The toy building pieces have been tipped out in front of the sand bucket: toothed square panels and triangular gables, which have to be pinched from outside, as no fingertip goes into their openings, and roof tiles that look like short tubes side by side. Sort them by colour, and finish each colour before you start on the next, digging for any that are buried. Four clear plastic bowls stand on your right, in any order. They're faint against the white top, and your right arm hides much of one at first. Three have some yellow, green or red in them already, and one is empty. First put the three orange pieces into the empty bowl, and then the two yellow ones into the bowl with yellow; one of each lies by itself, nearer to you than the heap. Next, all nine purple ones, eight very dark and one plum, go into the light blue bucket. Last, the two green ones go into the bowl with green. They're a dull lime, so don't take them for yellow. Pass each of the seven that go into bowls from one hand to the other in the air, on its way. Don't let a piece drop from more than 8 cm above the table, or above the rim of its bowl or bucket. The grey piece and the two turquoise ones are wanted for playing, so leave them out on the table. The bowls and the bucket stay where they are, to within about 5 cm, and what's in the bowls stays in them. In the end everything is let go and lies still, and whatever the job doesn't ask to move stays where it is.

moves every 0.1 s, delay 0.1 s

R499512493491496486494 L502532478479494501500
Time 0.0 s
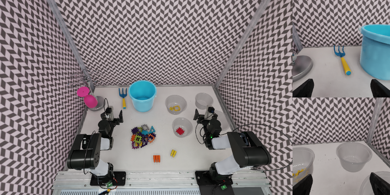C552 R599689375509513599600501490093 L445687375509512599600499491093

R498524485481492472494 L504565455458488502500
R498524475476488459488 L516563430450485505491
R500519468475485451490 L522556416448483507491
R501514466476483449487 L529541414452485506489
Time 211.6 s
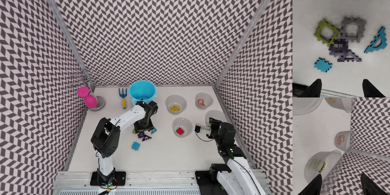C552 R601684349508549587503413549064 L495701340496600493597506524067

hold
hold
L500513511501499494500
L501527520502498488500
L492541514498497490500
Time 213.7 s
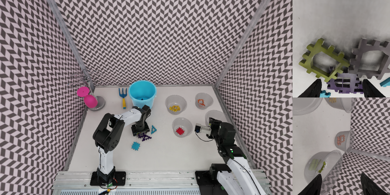C552 R601684349508549587503413549064 L490720343503599490595500531067

L501502497
hold
hold
hold
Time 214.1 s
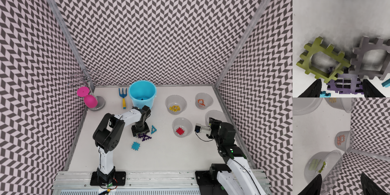C552 R601684349508549587503413549064 L490721342504599489595500530067

hold
L500500500500500500464
L500500500500500500464
L499500500500500500479
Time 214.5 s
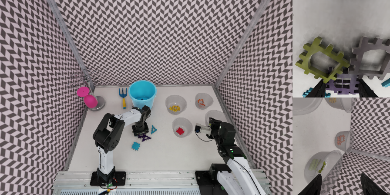C552 R601684349508549587503413549064 L490721342504599489595500530051

L499500500500500500484
L499500500500500500484
L500500499500500500484
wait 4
L500496495499499501490
L500493491498499502490
L501483489497499502490
L503473486497499502490
L506468492500499501490
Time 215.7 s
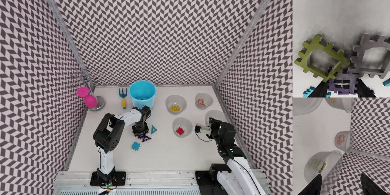C552 R601684349508549587503413549064 L490721341502599487596502529048

L511463504504499498490
L510469509505498497490
L507477507504498497490
L503484503503498498490
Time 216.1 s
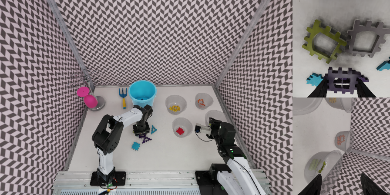C552 R601684349508549587503413549064 L492715340502599487596502528048

L503486503503498499490
L504486503503498498490
L503486503503498499490
L503488504503498498490
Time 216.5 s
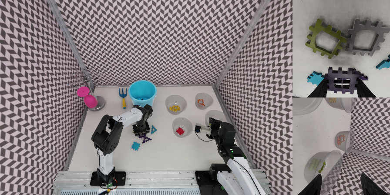C552 R601684349508549587503413549064 L492714339502599487596501528048

L503491504
L502496503
L501499502
hold
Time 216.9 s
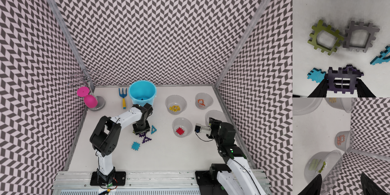C552 R601684349508549587503413549064 L492711340504599489595499530048

hold
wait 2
L494485507504510502490
L489469514509520504490
L487443528518529503490
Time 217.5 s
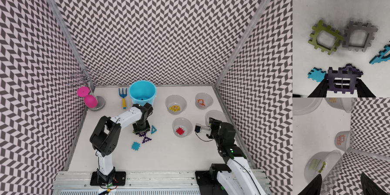C552 R601684349508549587503413549064 L492709341504599490596499527048

L486425537525535501490
L489414544529537500490
L489414548530537500490
L490426558528533501490
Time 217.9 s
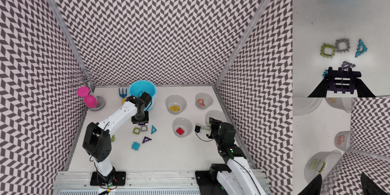C552 R601684349508549587503413549064 L492685353509598515600492497048

L491438567527530502490
L493459582522524504490
L497480593518519505490
L503503601515514504490
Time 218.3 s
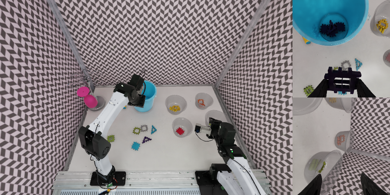C552 R601684349508549587503413549064 L489661374517590540596495472048

L505515602515511503490
L509531584513507500490
L512543567512505498490
L510552538505503500490
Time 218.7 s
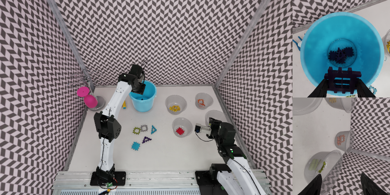C552 R601684349508549587503413549064 L489667401517586548594501465048

L507556523500503501490
L504541517
L503526514
L503514514503502499490
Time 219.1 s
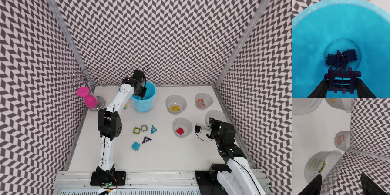C552 R601684349508549587503413549064 L490680405516587546593501464048

L502510513503502499490
L502510511502502500514
L501511510502502500513
L496499496498502502508
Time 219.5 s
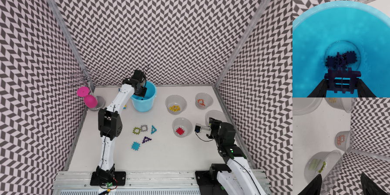C552 R601684349508549587503413549064 L491680406517586548593501464054

L491486481494502503500
L489468460493507506495
L490452444495511508500
L493457425496517511500
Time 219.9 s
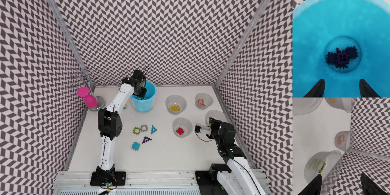C552 R601684349508549587503413549064 L489679402515589542592503461056

L495463412497522513500
L501487404494528514500
L504506408491531515500
L504531420489534516500
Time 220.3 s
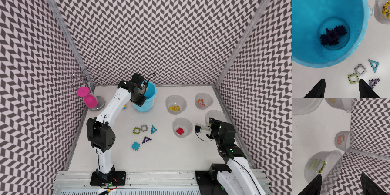C552 R601684349508549587503413548064 L489671376515593533580508441055

L505546430487536515500
L505555436486537514500
L506557441486536513500
L505546448488529510500
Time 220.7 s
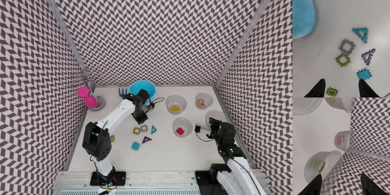C552 R601684349508549587503413548064 L490689353507599511553506415055

L504536455489522508500
L502518473494513504500
L501506486497507502500
L500500493498503501500
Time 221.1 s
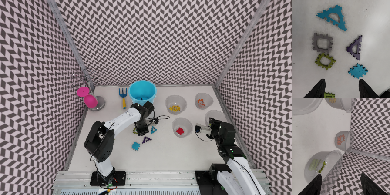C552 R601684349508549587503413548064 L491701341500600500533500406055

L500498494
L499498494
L499498494
L499498494
L499498494
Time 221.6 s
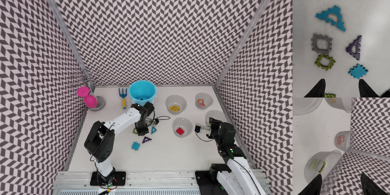C552 R601684349508549587503413548064 L491702340500600500532500405055

L500498496
L500498498
hold
hold
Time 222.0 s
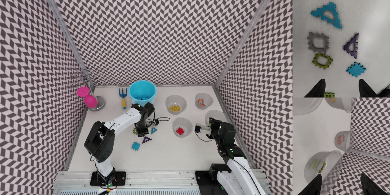C552 R601684349508549587503413548064 L491702339499600498531499405055

L501498502
L501498502
L501499502
hold
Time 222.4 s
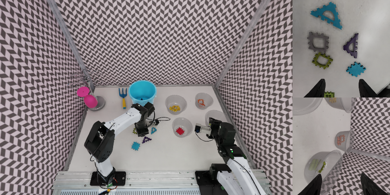C552 R601684349508549587503413548064 L491701339499600498531499405055

hold
L510508503503496497500
L518516505505493495500
L524531501505492496500
L524545494502492497500
L514548488499494501500
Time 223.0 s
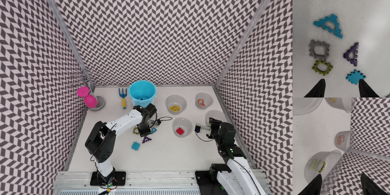C552 R601684349508549587503413548064 L496705339503600502533501406055

L504544486497496503500
L500527492498497502500
L499515497499497501500
L499508500
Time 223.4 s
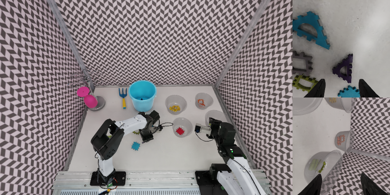C552 R601684349508549587503413548064 L499716336500600499535499406055

L498507498
L499512499500498500500
L500516501501498500500
L498519499
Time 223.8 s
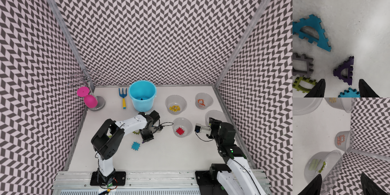C552 R601684349508549587503413548064 L499717336501600500535500406055

L496520497499498502500
L496515497
L497510497
L497507497
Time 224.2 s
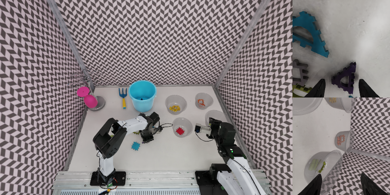C552 R601684349508549587503413548064 L499721336501600500536499407055

L496506497
L496505497
L496505497
L496504497
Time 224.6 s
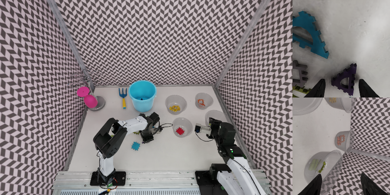C552 R601684349508549587503413548064 L499721336501600500537499407055

L498503498
L498502499
hold
hold
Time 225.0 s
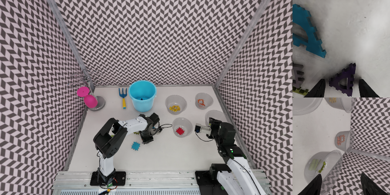C552 R601684349508549587503413548064 L498722335500600499537499407055

hold
L499500501500500500462
L499501501500500500462
L500501500500500500478
L500500500500500500481
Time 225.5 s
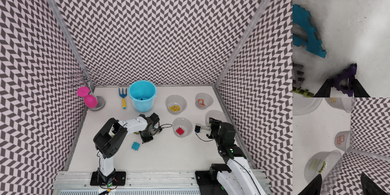C552 R601684349508549587503413548064 L498722335500600499537499407037

L499500500500500500481
L500500500500500500481
L500500500
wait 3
L495491496498500502490
L491482492496499504490
L490461499499494502490
L491441509503489499490
L494421529512481493490
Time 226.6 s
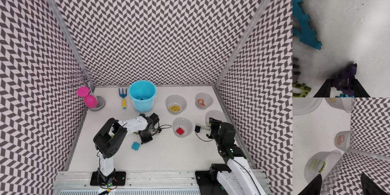C552 R601684349508549587503413548064 L496719333497600496539497408037

L493411544518474488490
L488409549520470487490
L486412548519470487490
L487414549518472487490
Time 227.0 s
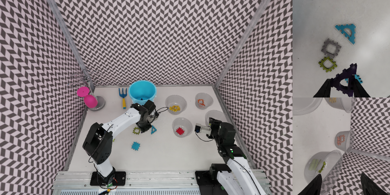C552 R601684349508549587503413548064 L495695347507599513560506420037

L489415551518473487490
L489426560517477487490
L491439569515481487490
L491464580510485490490
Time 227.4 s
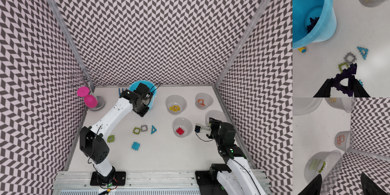C552 R601684349508549587503413548064 L493670365515593535579510440037

L493480585507488491490
L497491587509491491490
L501496586512493490490
L506512568511496491490
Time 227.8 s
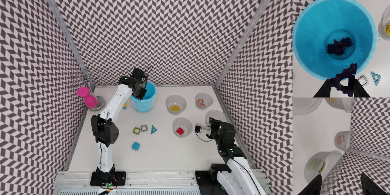C552 R601684349508549587503413548064 L489667393515588544588508453037

L510524554511498493490
L509532529505500496490
L507534516501500498490
L505519511502500497490
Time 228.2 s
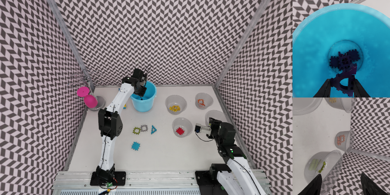C552 R601684349508549587503413548064 L490679406515587546590508456037

L505505510503500497490
L504493510505500496490
L504488510505500496490
L504489509505500496514
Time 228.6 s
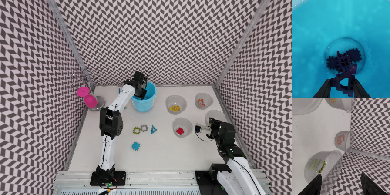C552 R601684349508549587503413548064 L490685407515588545589507456037

L503489508504500497510
L498476495501500498526
L493464482497499499517
L481452463496497498526
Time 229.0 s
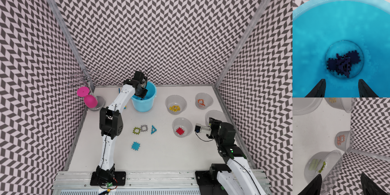C552 R601684349508549587503413548064 L491683407517587546590506456059

L471446447496494497516
L456459429494491496509
L448471421493488496500
L444494418490484497500
